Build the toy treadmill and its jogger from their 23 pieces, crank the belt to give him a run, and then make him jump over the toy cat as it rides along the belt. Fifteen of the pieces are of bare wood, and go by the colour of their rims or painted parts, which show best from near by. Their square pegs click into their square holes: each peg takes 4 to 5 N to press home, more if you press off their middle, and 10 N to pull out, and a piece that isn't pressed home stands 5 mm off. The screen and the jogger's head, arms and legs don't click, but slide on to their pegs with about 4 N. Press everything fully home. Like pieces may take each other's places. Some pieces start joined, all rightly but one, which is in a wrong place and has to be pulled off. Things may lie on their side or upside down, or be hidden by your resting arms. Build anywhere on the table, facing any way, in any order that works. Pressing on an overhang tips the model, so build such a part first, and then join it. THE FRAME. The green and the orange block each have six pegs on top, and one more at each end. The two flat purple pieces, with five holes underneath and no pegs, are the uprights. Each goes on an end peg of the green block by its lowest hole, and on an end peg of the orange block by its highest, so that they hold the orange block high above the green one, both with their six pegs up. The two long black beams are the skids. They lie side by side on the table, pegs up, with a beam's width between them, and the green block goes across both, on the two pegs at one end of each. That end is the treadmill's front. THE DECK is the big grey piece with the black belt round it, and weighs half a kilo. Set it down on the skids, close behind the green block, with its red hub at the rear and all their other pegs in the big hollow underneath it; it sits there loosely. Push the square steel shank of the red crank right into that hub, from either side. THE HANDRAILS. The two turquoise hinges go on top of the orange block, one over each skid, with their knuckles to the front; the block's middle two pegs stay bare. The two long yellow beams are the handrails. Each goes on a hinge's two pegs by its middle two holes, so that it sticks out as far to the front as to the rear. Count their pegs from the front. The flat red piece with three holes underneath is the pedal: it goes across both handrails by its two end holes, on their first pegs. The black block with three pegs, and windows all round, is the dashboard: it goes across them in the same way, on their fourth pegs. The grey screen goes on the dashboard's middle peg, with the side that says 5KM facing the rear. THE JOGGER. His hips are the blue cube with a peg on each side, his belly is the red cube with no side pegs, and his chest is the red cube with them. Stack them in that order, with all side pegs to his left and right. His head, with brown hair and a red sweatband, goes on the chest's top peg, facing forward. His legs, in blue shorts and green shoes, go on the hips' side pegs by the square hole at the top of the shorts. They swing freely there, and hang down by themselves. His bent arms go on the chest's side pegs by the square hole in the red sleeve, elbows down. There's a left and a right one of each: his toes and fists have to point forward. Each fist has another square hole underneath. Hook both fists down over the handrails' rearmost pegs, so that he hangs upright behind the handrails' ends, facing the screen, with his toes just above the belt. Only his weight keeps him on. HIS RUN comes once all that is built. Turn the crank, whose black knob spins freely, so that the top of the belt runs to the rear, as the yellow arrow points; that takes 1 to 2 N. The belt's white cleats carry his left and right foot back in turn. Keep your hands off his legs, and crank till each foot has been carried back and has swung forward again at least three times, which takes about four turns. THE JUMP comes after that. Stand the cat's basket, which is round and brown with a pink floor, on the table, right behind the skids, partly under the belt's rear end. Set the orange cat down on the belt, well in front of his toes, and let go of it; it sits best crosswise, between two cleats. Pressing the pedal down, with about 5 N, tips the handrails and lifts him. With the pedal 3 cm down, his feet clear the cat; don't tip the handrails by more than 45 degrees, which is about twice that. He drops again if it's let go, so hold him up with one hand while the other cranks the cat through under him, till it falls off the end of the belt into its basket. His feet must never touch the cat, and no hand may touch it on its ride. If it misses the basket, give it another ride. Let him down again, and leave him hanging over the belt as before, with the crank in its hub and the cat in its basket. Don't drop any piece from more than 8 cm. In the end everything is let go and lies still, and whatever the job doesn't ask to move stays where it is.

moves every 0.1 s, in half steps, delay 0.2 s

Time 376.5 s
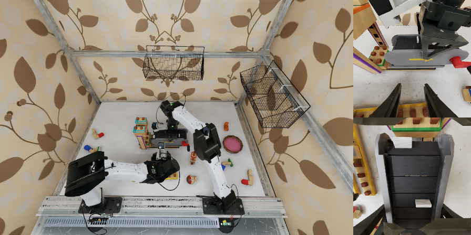C551 R486696366485599497500504600082 L477694340502549587600500498047

R503454507508500506490
R505430511510498510490
R505406513515498513490
R505408513515498513490
R504416512514500512490
R503424507512498511490
